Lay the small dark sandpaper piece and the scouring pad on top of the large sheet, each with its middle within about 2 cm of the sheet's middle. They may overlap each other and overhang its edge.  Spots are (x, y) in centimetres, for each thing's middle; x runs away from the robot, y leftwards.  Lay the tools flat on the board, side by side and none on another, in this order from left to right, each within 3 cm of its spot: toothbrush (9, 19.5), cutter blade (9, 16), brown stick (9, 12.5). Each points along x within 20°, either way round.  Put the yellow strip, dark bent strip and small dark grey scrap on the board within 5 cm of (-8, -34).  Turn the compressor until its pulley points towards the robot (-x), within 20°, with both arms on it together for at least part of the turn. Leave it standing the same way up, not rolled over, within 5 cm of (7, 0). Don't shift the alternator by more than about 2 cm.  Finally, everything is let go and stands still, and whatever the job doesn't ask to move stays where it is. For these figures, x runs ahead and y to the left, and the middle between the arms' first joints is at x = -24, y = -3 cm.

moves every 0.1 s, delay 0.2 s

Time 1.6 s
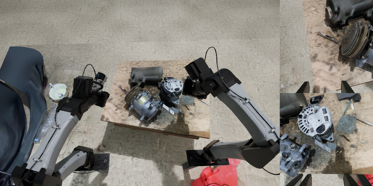C559 R553660346496590543596515478044 L454671349528573563592497462043

R466509500502516506500 L537516500508511496500
R476505502503514505500 L524511498505507497500
R476504503503515506500 L523512499505507497500
R472503503503515506500 L529513503507508497500
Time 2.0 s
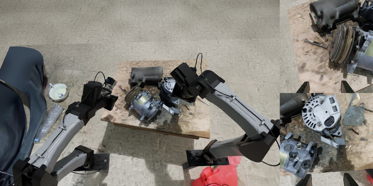C559 R543664345498591541593516468044 L464677350538567564587498451043

R463506502503515507500 L536520502507511497500
R472500505504513507500 L524518500503507499500
R471497505505513508500 L523518499503507499500
R467495505505514509500 L529515502506509498500
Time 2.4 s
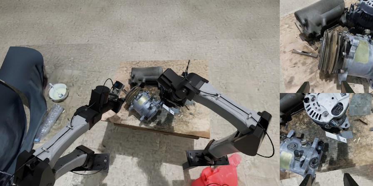C559 R533671343501592539589517457044 L475683350547560564581499441043

R459499503504514509500 L535521502507512499500
R470498505504512507500 L524519499503509500500
R469498505504513508500 L509521493499505502500
R464498505504514509500 L500521489496503503500
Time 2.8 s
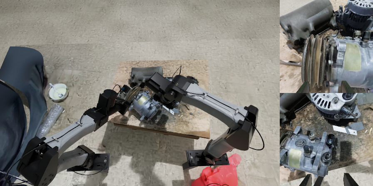C559 R523674342502592538584520449044 L484689351554555563575501434043

R457501503504515509500 L497524487495502503500
R474511501502512503500 L500529492493502504500
R493515501501509499500 L504531497493502504500
R501508503502506499500 L505521500495502503500
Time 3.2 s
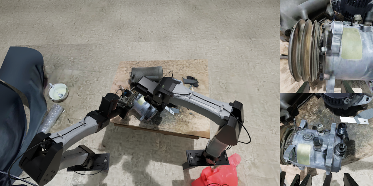C559 R514677341502592538578522442044 L483696348553560560575501433043

R502512505502504497500 L504514498497502502500
R500516506501503496500 L504508498498502501500
R499519507500502495500 L503509498498502501500
R499518507501502496500 L503508499498501501500
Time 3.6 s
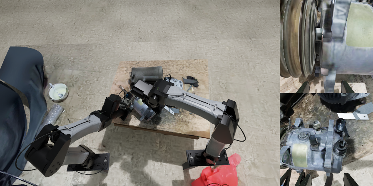C559 R513681341505593536576520438044 L483704348550567555574500433043

R499512506501502498500 L503504499
R500509505501502498500 L503501500
R499509505501501497500 L504499500
R499510505501501497500 L503499500
